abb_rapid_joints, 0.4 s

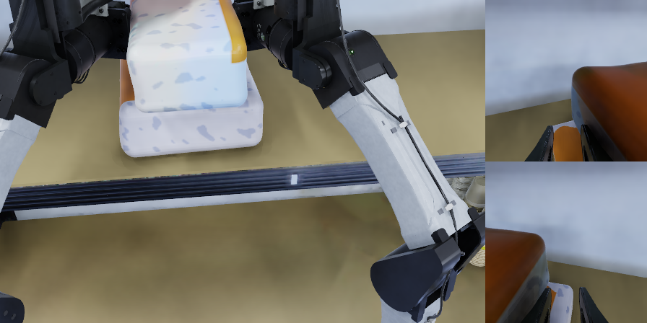R joints 30 95 134 -43 16 1, 393 -96 582, 97 24 -7, 24 -97 1, 29. L joints -30 94 135 -45 -13 -1, 385 90 584, 95 -29 -7, -29 -96 0, 28. Camera -351 -3 868, 79 -9 -61, -12 -99 -1
T_ROB_R: MoveAbsJ [30.2,94.7,134.2,-43.5,16.3,0.6], vmax, fine, tool0;
T_ROB_R: g_MoveTo 29.0;
T_ROB_L: MoveAbsJ [-30.1,94.2,135.0,-44.9,-13.0,-1.1], vmax, fine, tool0;
T_ROB_L: g_MoveTo 28.3;

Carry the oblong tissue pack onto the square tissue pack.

T_ROB_R: MoveAbsJ [28.3,103.2,137.0,-39.2,6.0,1.7], vmax, fine, tool0;
T_ROB_R: g_MoveTo 31.8;
T_ROB_L: MoveAbsJ [-28.1,103.4,137.5,-39.9,-1.6,-1.3], vmax, fine, tool0;
T_ROB_L: g_MoveTo 29.5;
